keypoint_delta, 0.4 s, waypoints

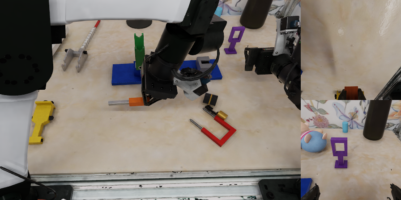R 332 379 498, -1 26 96, 100 -3 2, 93. L -8 377 312, -31 95 1, 4 3 -100, 14. Camera 481, 0 77 63, 100 1 0

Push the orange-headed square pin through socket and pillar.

R500500500 L476468525529506504515505472
